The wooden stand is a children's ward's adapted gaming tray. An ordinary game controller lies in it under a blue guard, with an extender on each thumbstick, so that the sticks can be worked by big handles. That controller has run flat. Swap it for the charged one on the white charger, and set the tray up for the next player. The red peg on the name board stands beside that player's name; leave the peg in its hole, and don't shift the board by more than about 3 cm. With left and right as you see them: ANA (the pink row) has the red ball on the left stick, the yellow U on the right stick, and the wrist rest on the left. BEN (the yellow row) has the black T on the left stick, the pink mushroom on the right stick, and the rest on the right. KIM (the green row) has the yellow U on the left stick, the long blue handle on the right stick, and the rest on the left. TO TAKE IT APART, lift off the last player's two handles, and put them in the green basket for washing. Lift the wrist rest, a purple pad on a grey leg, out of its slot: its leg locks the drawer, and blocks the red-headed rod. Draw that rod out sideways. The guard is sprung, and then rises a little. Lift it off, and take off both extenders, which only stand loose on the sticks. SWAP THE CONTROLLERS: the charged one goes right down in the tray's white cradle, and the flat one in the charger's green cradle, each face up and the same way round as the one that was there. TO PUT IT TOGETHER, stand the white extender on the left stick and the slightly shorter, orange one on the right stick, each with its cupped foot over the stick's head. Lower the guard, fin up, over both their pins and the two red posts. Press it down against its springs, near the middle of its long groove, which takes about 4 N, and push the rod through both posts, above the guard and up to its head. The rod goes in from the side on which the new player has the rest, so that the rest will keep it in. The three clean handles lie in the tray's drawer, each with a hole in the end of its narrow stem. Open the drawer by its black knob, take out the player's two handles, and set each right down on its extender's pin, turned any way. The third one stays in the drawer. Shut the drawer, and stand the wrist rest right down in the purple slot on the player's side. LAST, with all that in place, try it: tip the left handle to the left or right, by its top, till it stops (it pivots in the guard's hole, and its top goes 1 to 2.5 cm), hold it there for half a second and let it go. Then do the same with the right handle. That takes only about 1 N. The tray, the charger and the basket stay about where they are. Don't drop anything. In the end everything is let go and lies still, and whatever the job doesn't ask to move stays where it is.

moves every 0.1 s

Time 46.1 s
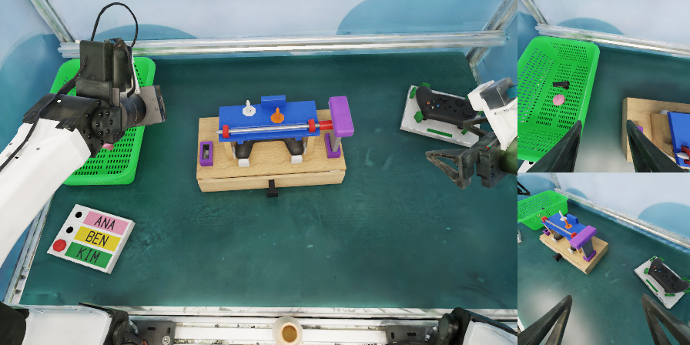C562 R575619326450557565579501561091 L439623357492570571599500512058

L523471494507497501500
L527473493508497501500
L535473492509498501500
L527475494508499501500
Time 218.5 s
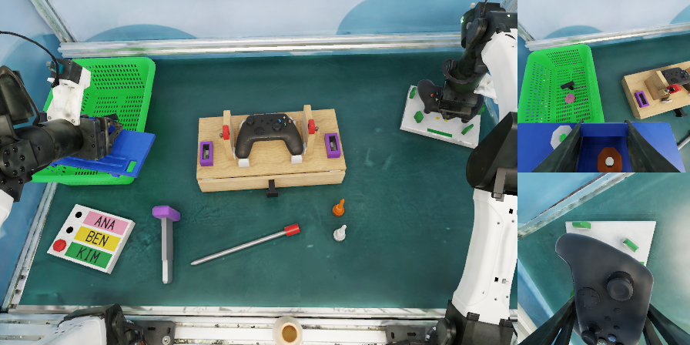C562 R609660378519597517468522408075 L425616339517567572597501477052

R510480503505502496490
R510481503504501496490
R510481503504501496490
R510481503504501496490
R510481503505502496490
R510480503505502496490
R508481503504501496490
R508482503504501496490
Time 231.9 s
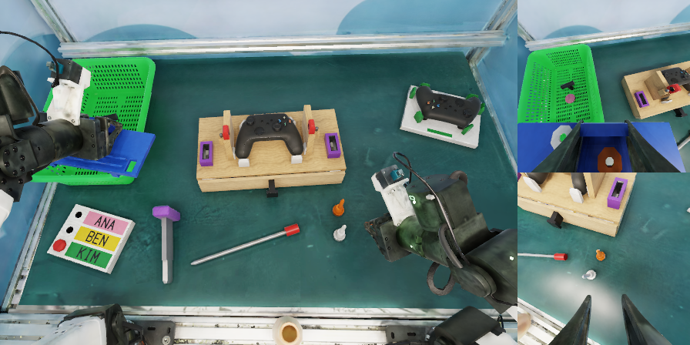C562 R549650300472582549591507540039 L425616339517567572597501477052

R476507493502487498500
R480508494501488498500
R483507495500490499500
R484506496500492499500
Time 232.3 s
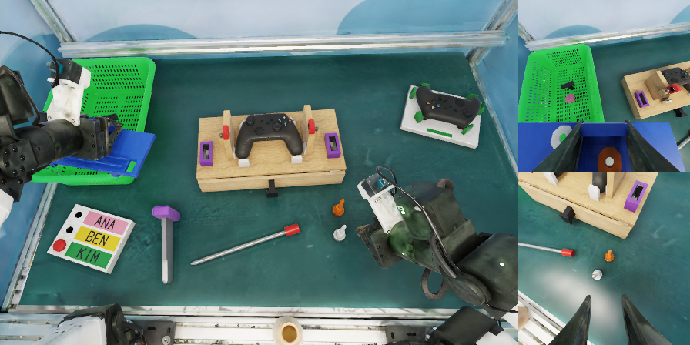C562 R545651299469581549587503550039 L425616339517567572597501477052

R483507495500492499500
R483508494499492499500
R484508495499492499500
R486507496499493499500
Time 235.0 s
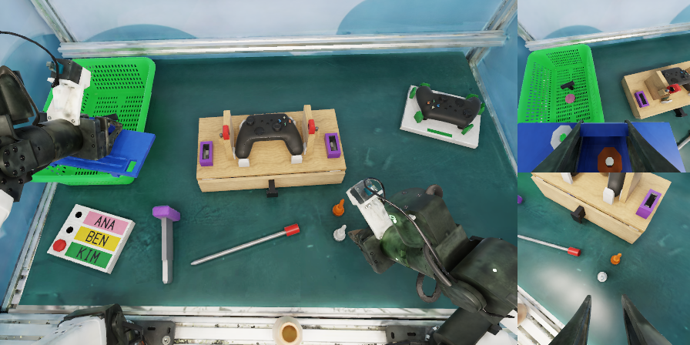C562 R541652298467580550582499557039 L425616339517567572597501477052

R492507497496498500500
R492506497496498501500
R492506497496498501500
R492506497496498500500
R492507497496498500500
R492507497496498500500
R492506497496498501500
R492514499496498501500
R492522502496499501500
R490530503496498500500
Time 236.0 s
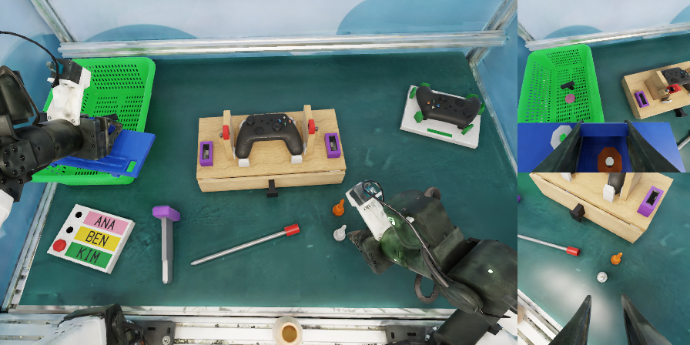C562 R541654298467580549582499557039 L425616339517567572597501477052

R488532505497498501500
R486530507498498502500
R485526507499498503500
R485519507499498503500
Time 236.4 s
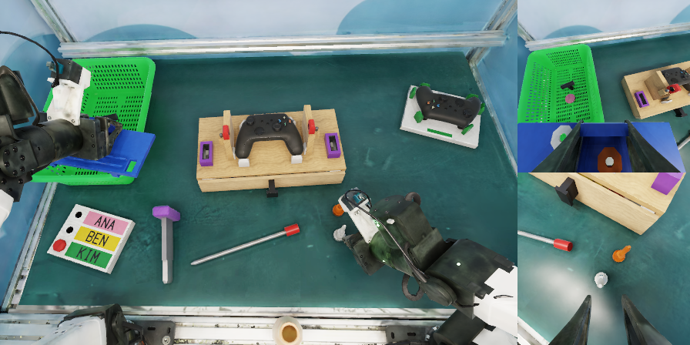C562 R541665299469583547582499557039 L425616339517567572597501477052

R485514507500498504500
R487513505499498503500
R489514503498498503500
R490512501498498502500
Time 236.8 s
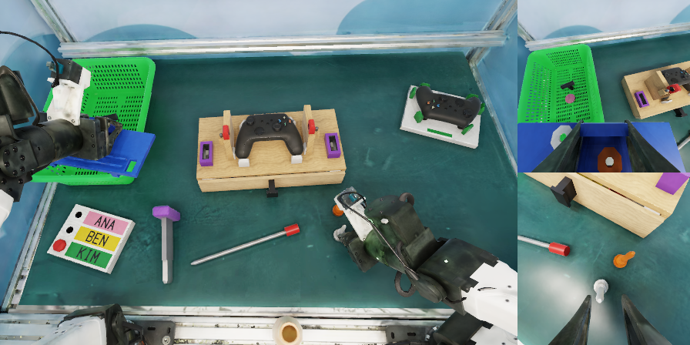C562 R540667301468581549583499556039 L425616339517567572597501477052

R490512500498498502500
R490513499497498502500
R490515498497497502500
R491515498496497501500
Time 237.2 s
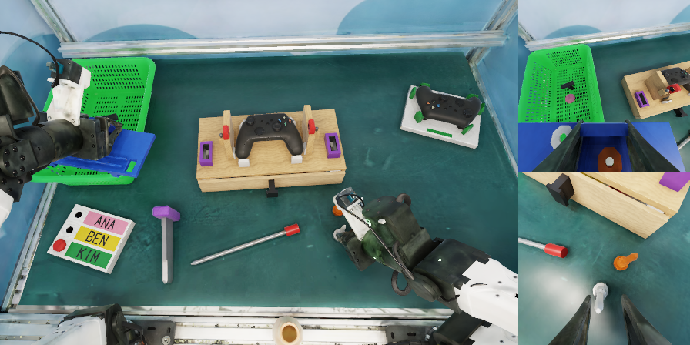C562 R539670302468581549583499556039 L425616339517567572597501477052

R491512497497497501500
R491508498497498502500
R492507497497498502500
R493508496496498501500
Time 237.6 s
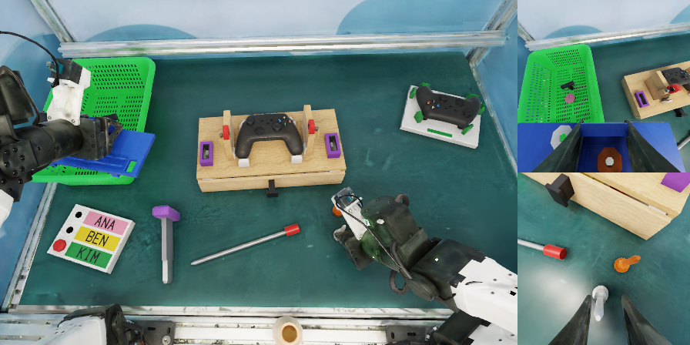C562 R539670303467580550582499557039 L425616339517567572597501477052

R494508495496498501500
R494509494496498501500
R494509494496498501500
R494508495496498501500
R493507495496498501500
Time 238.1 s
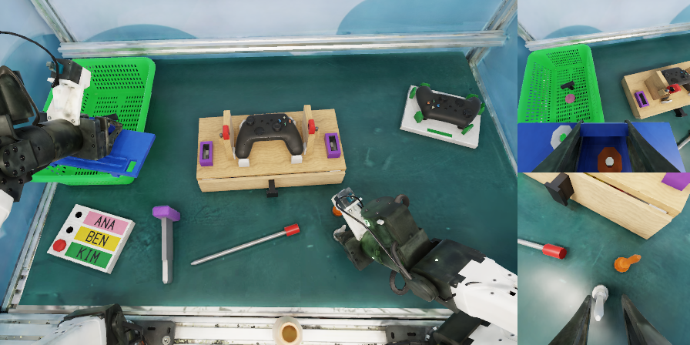C562 R539670303467580550582499557039 L425616339517567572597501477052

R493507495496498501500
R493507495496498501500
R493507495496498501500
R493507495496498501500
R494506496496498501500
R495503497497499501500
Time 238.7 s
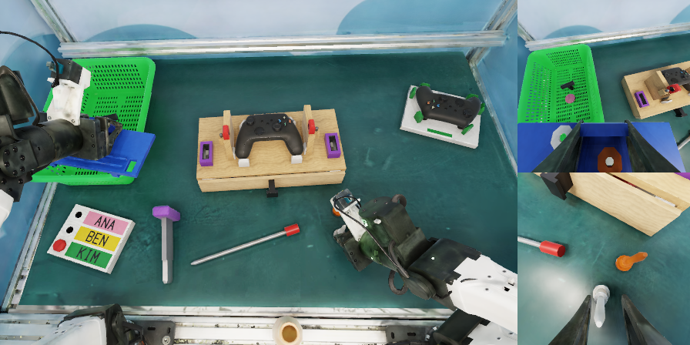C562 R539672302468582548582499557039 L425616339517567572597501477052

R495501498
R495499499
R496499499
R496499499
R496499499
R496499499
R496499499
R496499499
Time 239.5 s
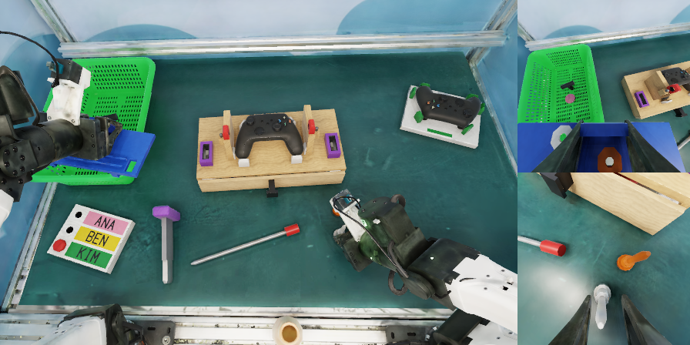C562 R538672302467582547582500557039 L425616339517567572597501477052

R496499500
R497499500
R498498501
R498497501
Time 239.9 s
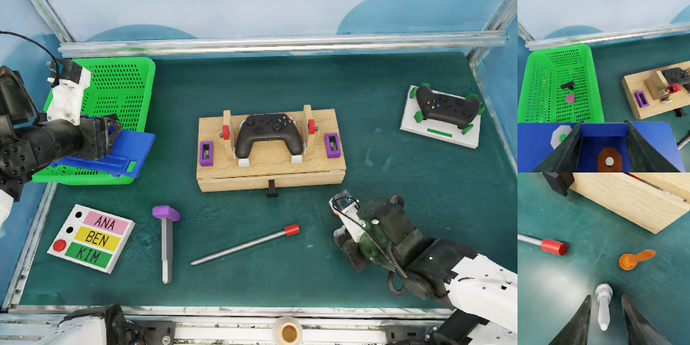C562 R538673301467582546582501557039 L425616339517567572597501477052

R498497501
R498497502501499501495 L500500500500500500507
R498497502501499501495
R498497502501499501494
R499497502501500501494
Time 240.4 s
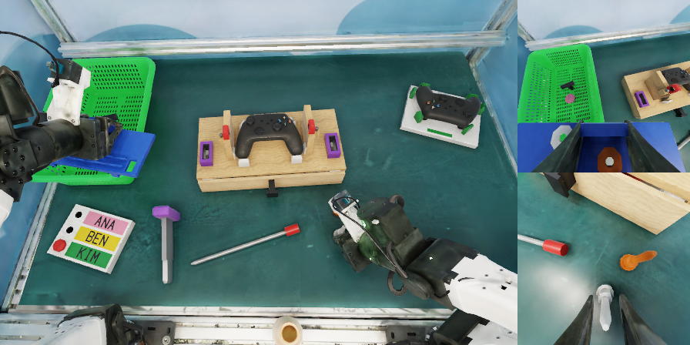C562 R538673301466582546582501557032 L425616339517567572597501477052

R499498502501500500494
R499498502501500500494
R499498502501500500494
R499498502501500500494
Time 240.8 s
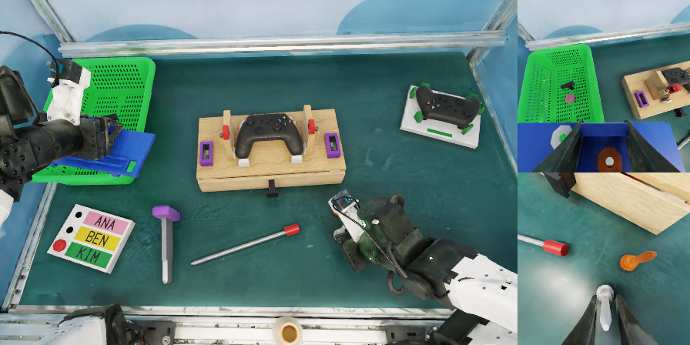C562 R537673301466582546582502557023 L425616339517567572597501477052

R499498502501500500494
R500498501501500500494
R500498501501500500494
R500498501500500500494
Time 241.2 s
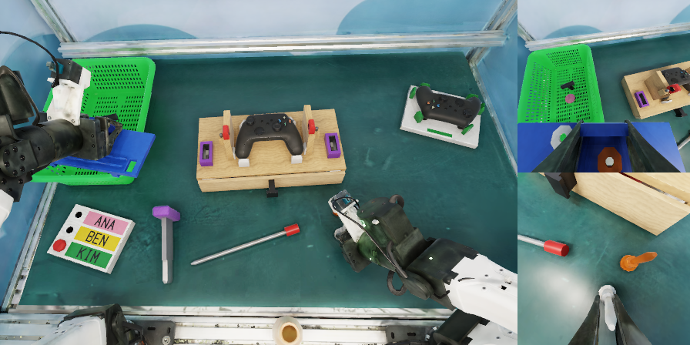C562 R537673301466582546582502558016 L425616339517567572597501477052

R500498501500500500494
R500498501500500500495
R500498501500500500495
R500487501500500500507 L506500497500504500500
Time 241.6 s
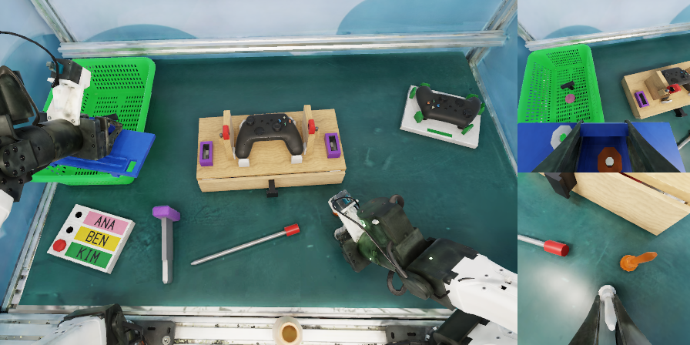C562 R537672301466582546582502558016 L425616339517567572597501477052

R500475501 L513501493501508500500
R500461501 L522502488501513500500
R501455498 L527503484501517500500
R504466494498500498500 L527504483500516499500
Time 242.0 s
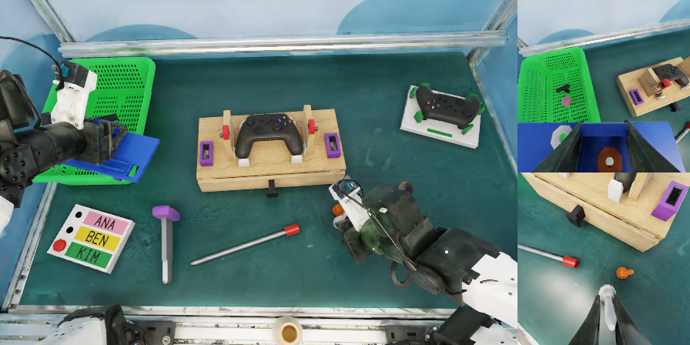C562 R535659304463579550582502558016 L429615337523566572595502468052

R506470492496500496500 L527506483499517499500
R506471492495500495500 L527508482498517499500
R504463495495501496500 L529509481498518499500
R504473495496501497500 L524509483498514499500
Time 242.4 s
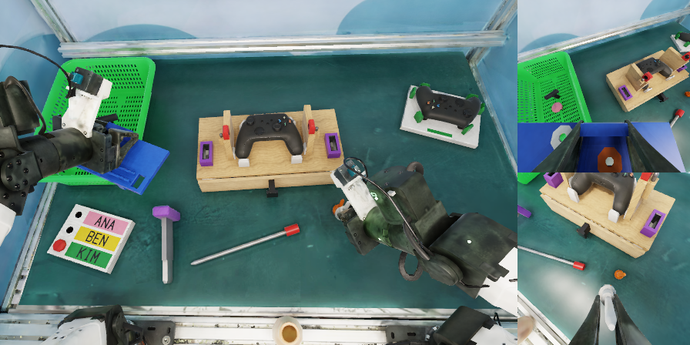C562 R534646305463579549581502558016 L435615333533565568589502455052

R499480503496501497500 L524508482499514499500
R493487509495501496500 L525508482499515499500
R485482518496501496500 L528508480498517499500
R489485514498501498500 L522508484498514499500
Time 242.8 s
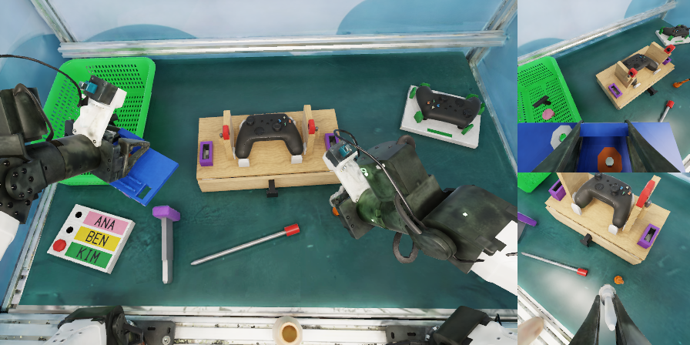C562 R530640310465581547582502558016 L441616330541564565583503445052

R487489517 L521508483498513499500
R485495520499502498500 L522509482498514499500
R478495529499502498500 L526508480498516499500
R483495523 L521508483498513498500
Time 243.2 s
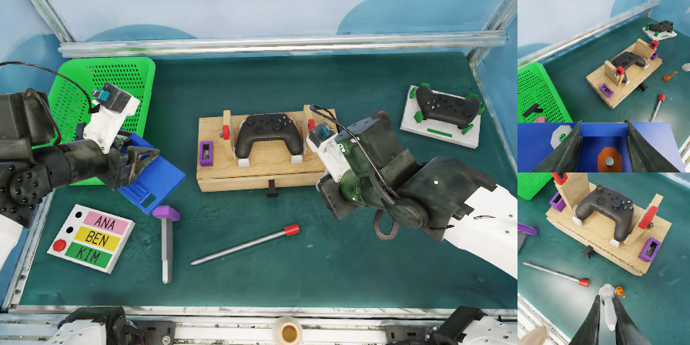C562 R524639317466583545582502557016 L446616327548564560576503436052

R482492525 L518508485497511498500
R479490527 L515508486497510498500
R473488534 L516507485497510499500
R481492525 L514507487497508499500
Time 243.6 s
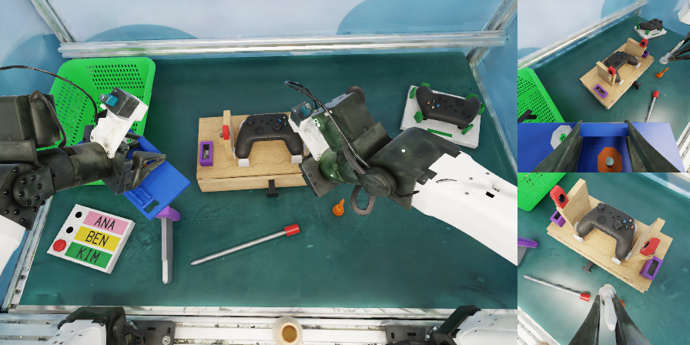C562 R517637326466582545582502557016 L449617325552564557572503431052

R481493525 L511507488497507498500
R480492526501502499500 L508507490497505498500
R475491533 L506507491497504498500
R483496523 L505507491497503498500
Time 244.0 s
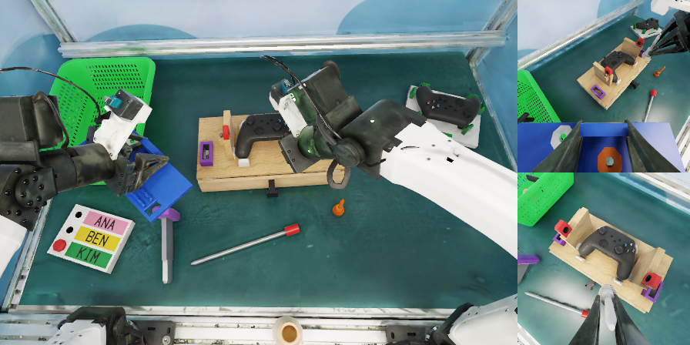C562 R509634336465581547582502557016 L450617324553564556570503429052

R486498521498502498500 L505506492497503498500
R484497522498502497500 L505506492497503498500
R478494529499502498500 L505506492497503498500
R485498521498502497500 L505506492497503498500
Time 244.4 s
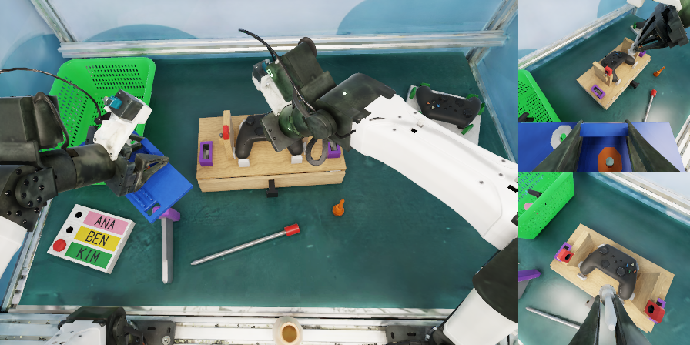C562 R501632346465580548583502556016 L450617324553564556570503429052

R487501519497502496500 L505506492497503498500
R485500520497502496500 L505506492497503498500
R480497526498501497500 L505506492497503498500
R486502518498501497500 L504505493497503499500
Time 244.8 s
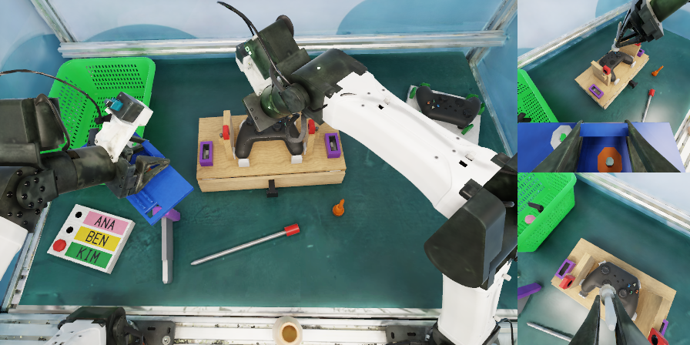C562 R494630355465580549583502556016 L451618323554564554570502428052

R490508514497501496500 L503503495498502499500
R493512511496501495500 L502502497
R491511514497502496500 L501501498
R493512511497502496500 L501501499
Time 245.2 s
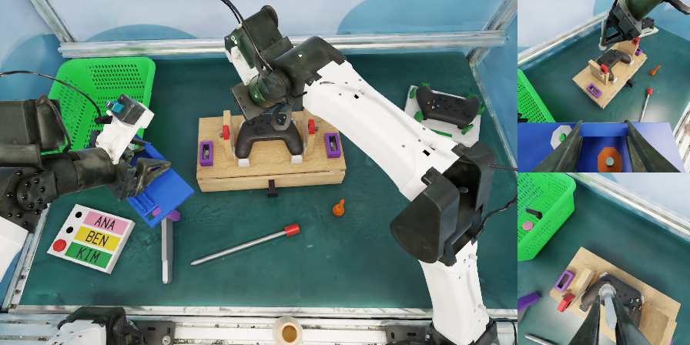C562 R489631361465580549583502555016 L451618322555564553569501428052

R498511504497501496500
R502512500497501496500
R505513497498501497500
R504514498498501497500
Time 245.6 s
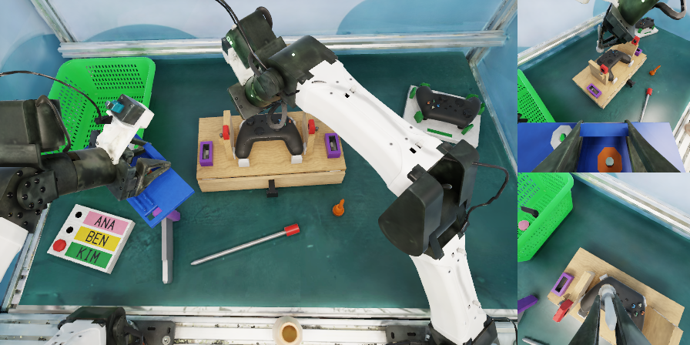C562 R488634362467582547583502555016 L451618322555564553569501427052

R504517498498501497500
R503512500
R502513500
R502510500
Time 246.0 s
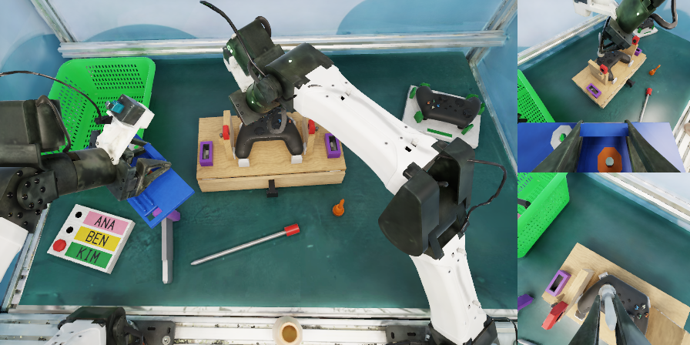C562 R488638362468583545583502555016 L451618322556564553569500427052

R502506501
R502502501
R502500500
R503500500
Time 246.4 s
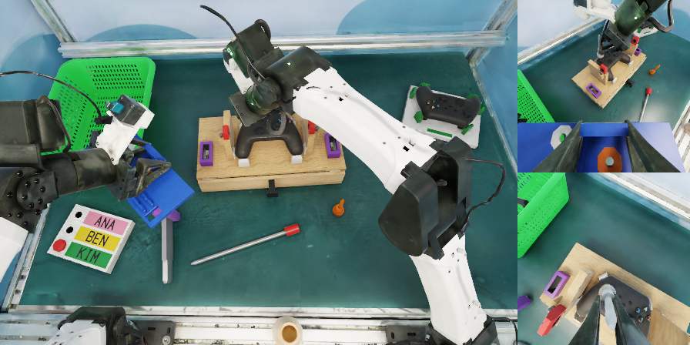C562 R488640362468583546583502555016 L451618322556564553569500427052

R503500499
R503499499
R503499499
R503499499
R503499499
R503499499
R503498499
R502497499
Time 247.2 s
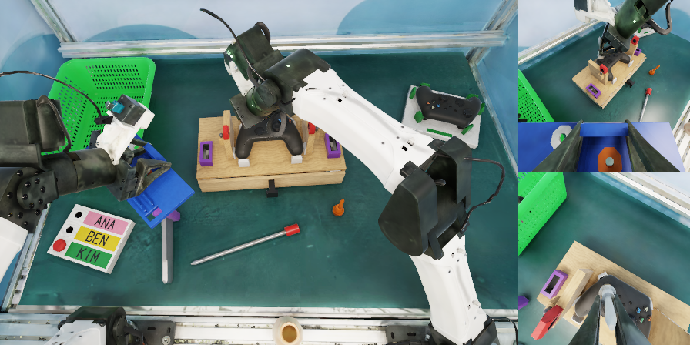C562 R489641362469584545584501555016 L451618322556564553569500427052

R501495500
R501494500
R500493500
R500493500
R500493500
R500493500
R500493500
R500493500
R500493500
R500493500
R500493500
R500493500
R500494500
R500496499
R499499499
R498502498
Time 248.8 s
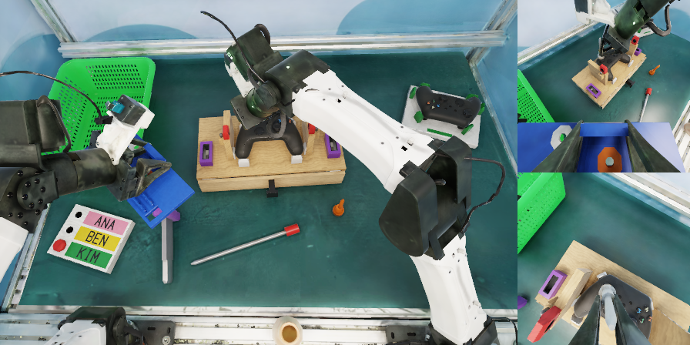C562 R489642362470584546584501555016 L451618322556564553569500427052

hold
R499498499
R500494501
R501494501
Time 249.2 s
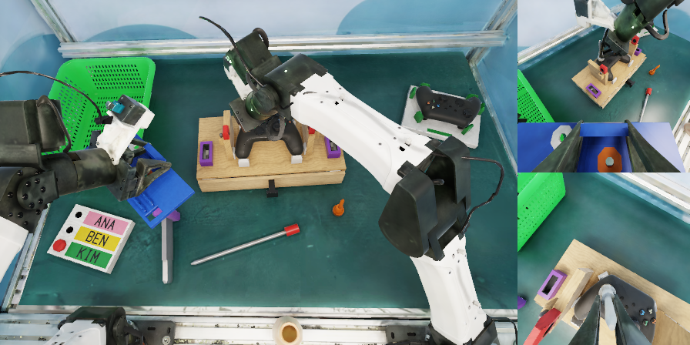C562 R488643361470584545584501555016 L451618322556564553569500427052

R501494500
R501494500
R501494500
R501495500
R501495500
R501495500
R501497500
R501498500
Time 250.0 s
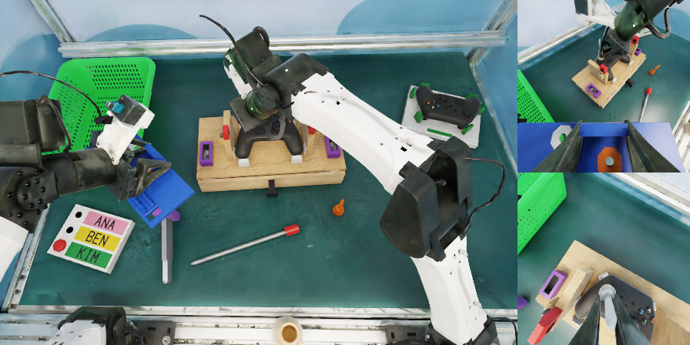C562 R488642361469583546584501555016 L451618322556564553569500427052

R501498500
R501498500
R501498500
R501498500
R501498500
R501498500
R501498500
R501498500
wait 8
R502504502
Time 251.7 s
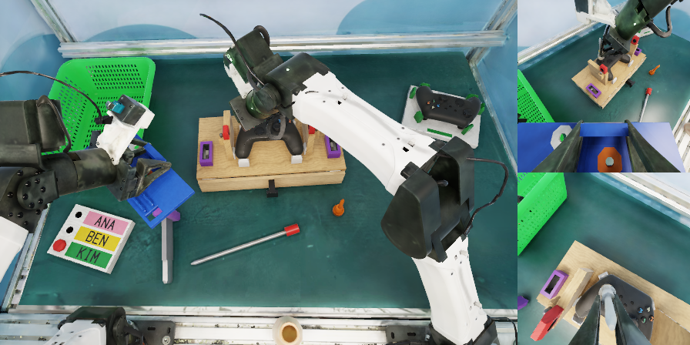C562 R488642361469583546584501555016 L451618322556564553569500427052

R503506503
R503508502
R502507502
R500505502
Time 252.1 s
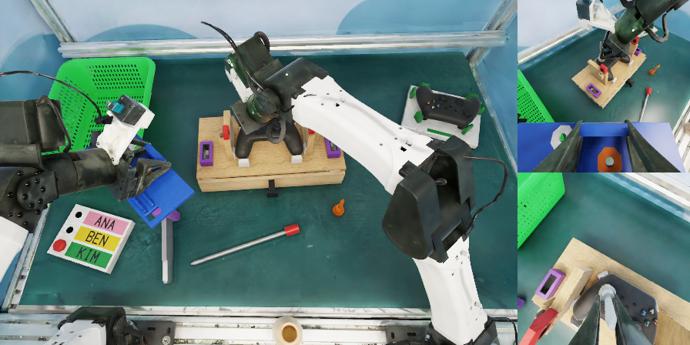C562 R489644361469583546584501555016 L451618322556564553569500427052

R500505502
R500508502
R500510501
R501510501
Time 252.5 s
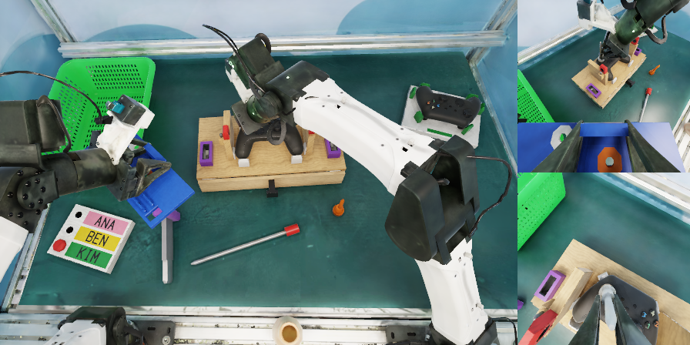C562 R489644361468582547584501555016 L451618322556564553569500427052

R500510501
R500510500
R500510500
R500510500
R500509500
R500509500
R500509500
R500509500
R500509500
R500509500
R500509500
R501509500
R500508500
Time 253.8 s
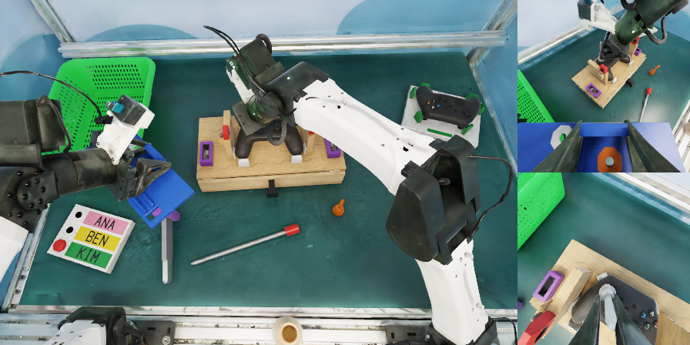C562 R489645362469582548584501554016 L451618322556564553569500427052

R500508500
R500507500
R500507500
R499499500
R499491500
R499481500
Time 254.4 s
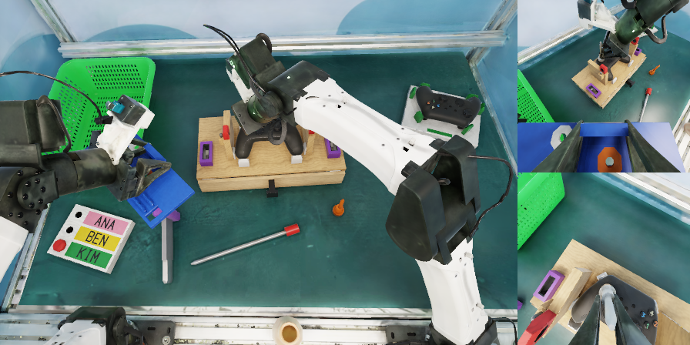C562 R489644362468582548584501554016 L451618322556564553569500427052

R499473500
R501483499
R502499497498500498500
R504510495496500497500
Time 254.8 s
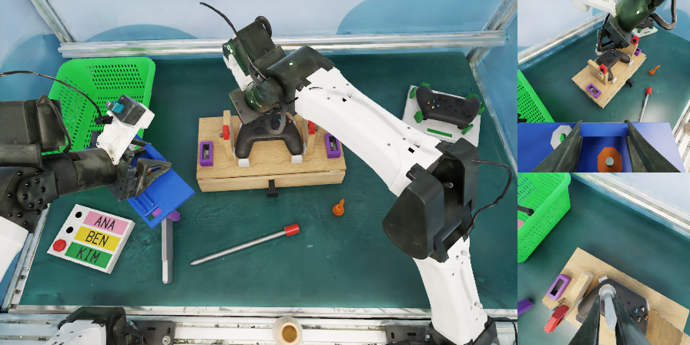C562 R488637363467581549584501554016 L451618322556564553569500427052

R503511495496500497500
R502508496497500498500
R502507497497500498500
R502507497497500498500
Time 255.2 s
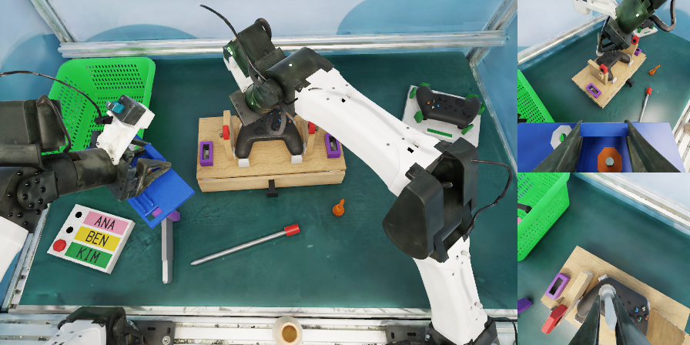C562 R488638362468581549584501554016 L451618322556564553569500427052

R502506497497500498500
R502506497498500498500
R502506497498500498500
R502506497498500498500
R501504498
R501503498
R501503498
R501503498
R501503498
R501503498
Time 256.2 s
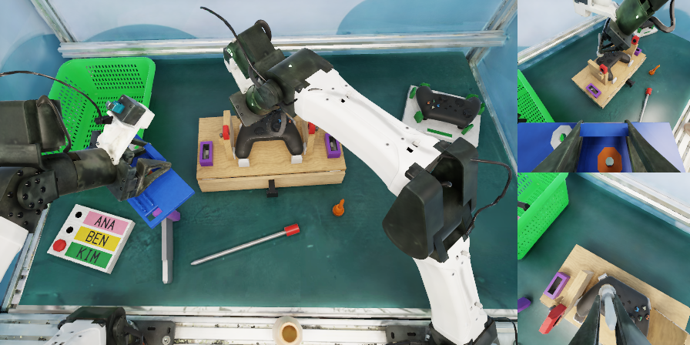C562 R488639362468582548584501554016 L451618322556564553569500427052

R501503498
R500502499
R500502499
hold
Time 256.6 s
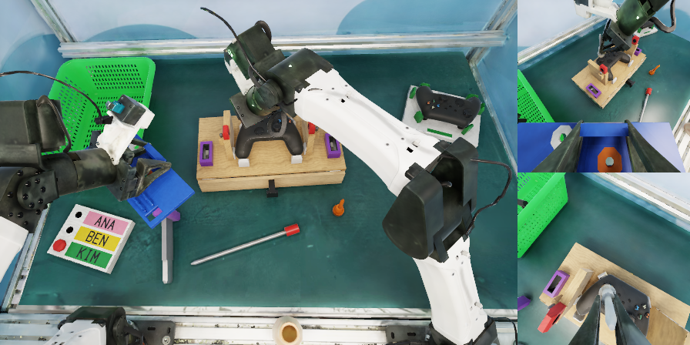C562 R489639362469582547584501554016 L451618322556564553569500427052

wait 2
R499504500
R498507499
R498508499
R498509499
R497507501
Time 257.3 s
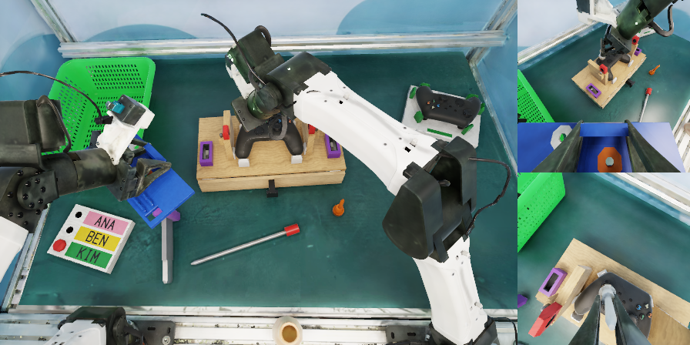C562 R489642361470584545584501554016 L451618322556564553569500427052

R497504502
R497500503
R496495504503499502500
R497494503502500502500
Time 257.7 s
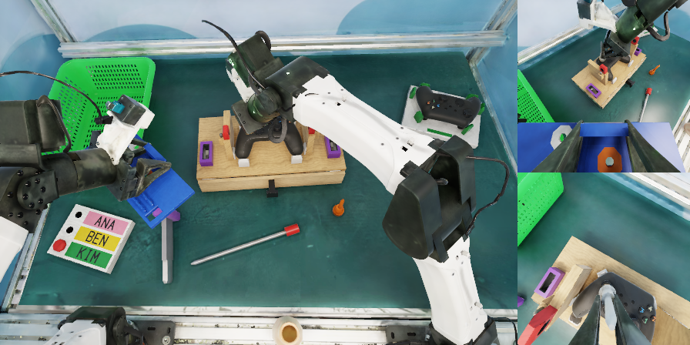C562 R489644361470584545584501554016 L451618322556564553569500427052

R497494503
R497494503
R497494503
R497494503
R497494503
R497494503
R497494503
R497494503
R497494503
R497494503
R497494503
R497495503
R498495503
R497495503
R498495503
R498495502
R498495502
R498495502
R498495502
R498495502
R498495502
R498496502
R498496502
R498496502
R498496502
R498496502
R498496502
R499496501
R499498501
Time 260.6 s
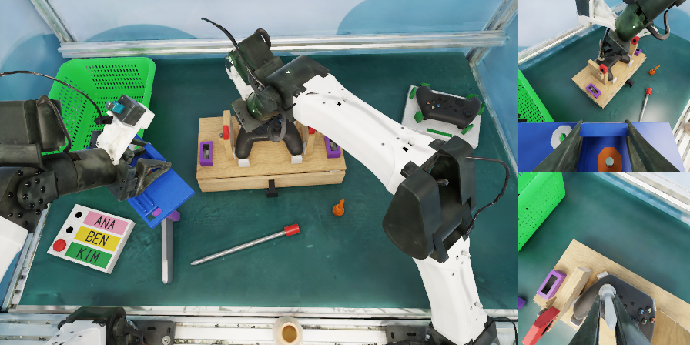C562 R489643361469583546584501554016 L451618322556564553569500427052

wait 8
R500503499
R500506499
R500509499
R501513498
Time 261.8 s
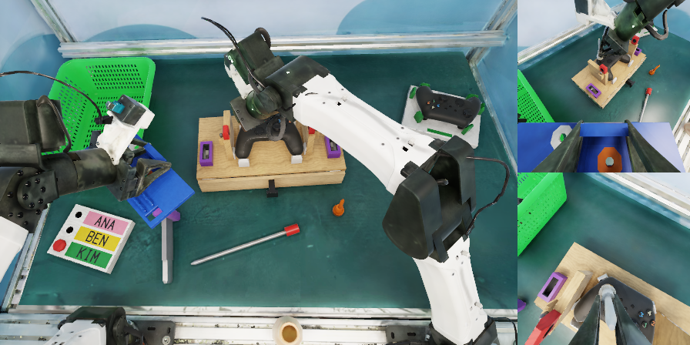C562 R488643362468582548584501554016 L451618322556564553569500427052

R502516496
R503517496
R503513496
R503511496
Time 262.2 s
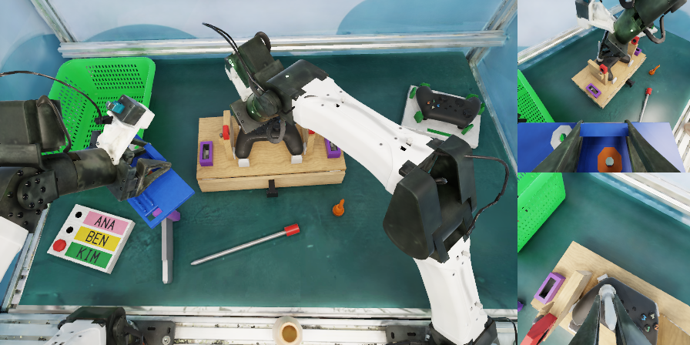C562 R488644362468582548584501554016 L451618322556564553569500427052

R503511496
R502511496
R503511496
R503511496
R502511496
R503511496
R503502496
R503494496
R503484497
R504476497
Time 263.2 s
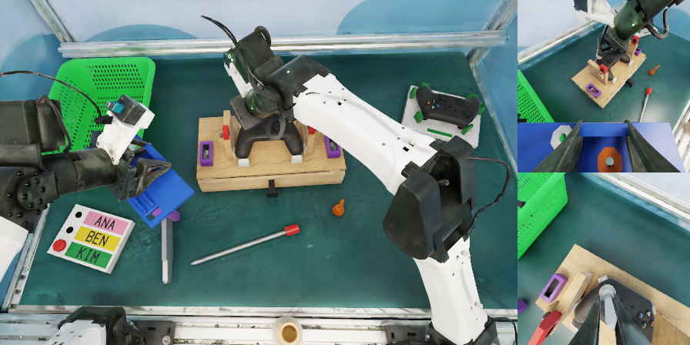C562 R487639363467581549584501554016 L451618322556564553569500427052

R505489496498500498500
R508508493496500496500
R509520491494500495500
R508519492494500495500
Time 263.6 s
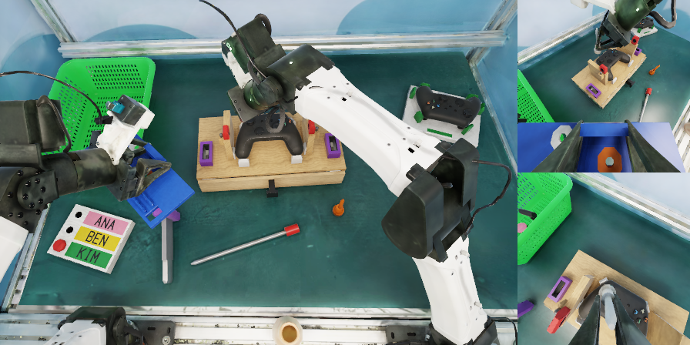C562 R487636364466580550584501554016 L451618322556564553569500427052

R507516492495500496500
R506514493495500496500
R506514493496500496500
R507514494496500496500
R506514494496500496500
R507514494496500496500
R506514494496500496500
R506514494496500496500
R506514494496500496500
R506514494496500496500
R506514494496500496500
R506513494496500497500
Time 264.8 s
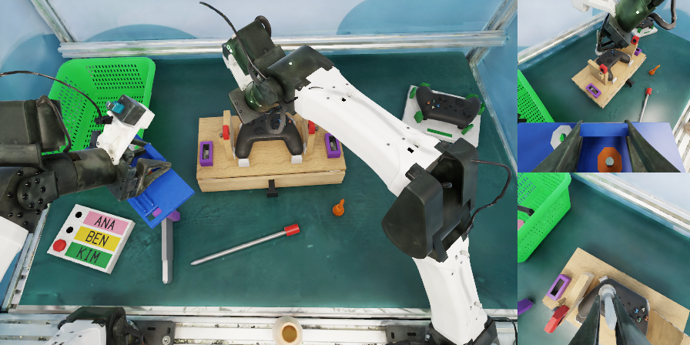C562 R488637363467581549584501554016 L451618322556564553569500427052

R505511495496500497500
R503505497
R501501499
hold
